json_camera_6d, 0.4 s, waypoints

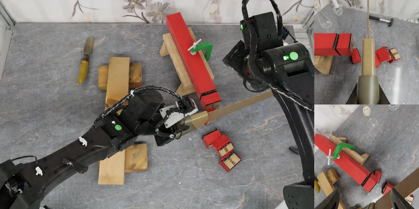R 223 -97 778, 2 -10 99, 77 64 4, 75. L 72 55 835, 77 4 64, 30 86 -41, 24. Camera 958, -1 -40 -92
{"right": {"position": [0.223, -0.097, 0.778], "rotation": [0.642, -0.761, -0.091, 0.766, 0.641, 0.045], "gripper": 0.075}, "left": {"position": [0.072, 0.055, 0.835], "rotation": [0.570, -0.502, -0.650, 0.298, 0.864, -0.406], "gripper": 0.024}}

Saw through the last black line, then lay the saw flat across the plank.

{"right": {"position": [0.163, -0.128, 0.858], "rotation": [-0.014, -1.000, -0.015, 0.998, -0.015, 0.064], "gripper": 0.076}, "left": {"position": [0.061, 0.029, 0.796], "rotation": [0.606, -0.461, -0.648, 0.303, 0.887, -0.348], "gripper": 0.000}}
